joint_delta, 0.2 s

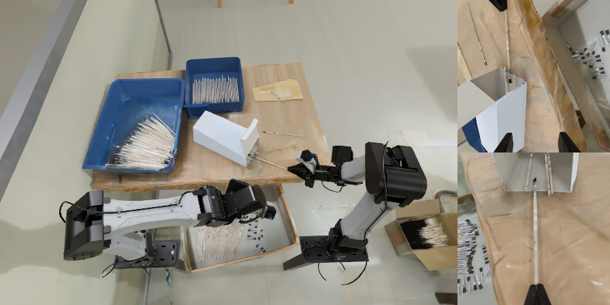R joints -10 104 28 11 -62 -59, 288 -210 12, 35 83 -43, 91 -41 -5, 2. L joints -77 85 59 -34 -30 48, 164 -14 136, 59 -30 -75, -67 33 -66, 39. Camera -102 25 861, 49 0 -87, -3 -100 -2

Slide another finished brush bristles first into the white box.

R530435510504534557498 L500500500500500500501
